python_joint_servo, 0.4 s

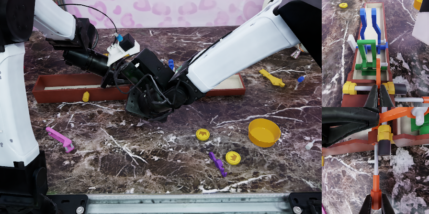R joints 62 116 67 -1 13 64, 261 119 35, 49 45 -75, 3 -87 -50, 12. L joints -6 116 67 -28 58 75, 360 124 55, 2 -85 -53, -100 -3 0, 5. Camera -219 45 540, 70 1 -72, 0 -100 -2
right.servo_j([1.087, 2.030, 1.176, -0.014, 0.232, 1.118])
right.gripper.move(0.012)
left.servo_j([-0.112, 2.023, 1.173, -0.492, 1.008, 1.316])
left.gripper.move(0.005)

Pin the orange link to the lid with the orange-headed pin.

right.servo_j([1.075, 2.043, 1.194, -0.020, 0.222, 1.111])
right.gripper.move(0.006)
left.gripper.move(0.000)
